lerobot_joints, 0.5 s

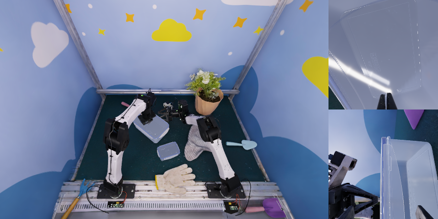R joints 23 151 104 37 -76 78, 470 70 85, -14 99 -5, 3 -4 -100, 68. L joints -22 120 108 -73 0 -55, 390 147 106, 7 -3 -100, 57 -82 6, 0. Camera -124 52 876, 64 -1 -77, 0 -100 1
{"right_j1.pos": 22.7, "right_j2.pos": 151.2, "right_j3.pos": 104.3, "right_j4.pos": 37.0, "right_j5.pos": -76.3, "right_j6.pos": 78.2, "right_grip.pos": 73, "left_j1.pos": -21.7, "left_j2.pos": 120.1, "left_j3.pos": 107.8, "left_j4.pos": -73.1, "left_j5.pos": 0.4, "left_j6.pos": -55.2, "left_grip.pos": 0}

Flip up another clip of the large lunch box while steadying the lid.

{"right_j1.pos": 24.2, "right_j2.pos": 150.3, "right_j3.pos": 100.8, "right_j4.pos": 39.2, "right_j5.pos": -74.7, "right_j6.pos": 78.7, "right_grip.pos": 68, "left_j1.pos": -21.7, "left_j2.pos": 122.5, "left_j3.pos": 104.4, "left_j4.pos": -73.6, "left_j5.pos": 0.5, "left_j6.pos": -55.4, "left_grip.pos": 0}
